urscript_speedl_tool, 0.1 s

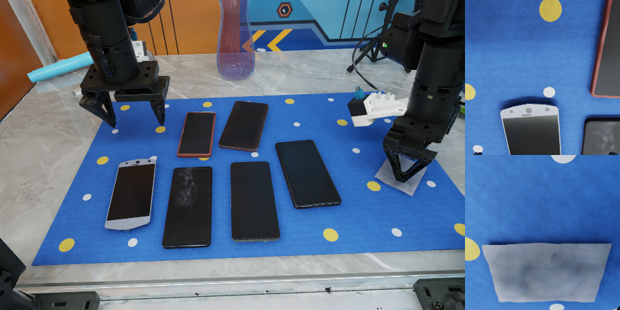R 293 345 337, 10 99 -10, 66 1 75, 93. L -171 287 388, -1 100 8, 100 0 3, 81. Camera 392, -2 70 72, 100 3 0

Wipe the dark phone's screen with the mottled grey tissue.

speedl(in_tool([0.000, 0.000, 0.000, 0.00, 0.00, 0.00]), a=5) # right
rq_move(0) # right
speedl(in_tool([0.000, 0.000, 0.000, 0.00, 0.00, 0.00]), a=5) # left
rq_move(37) # left
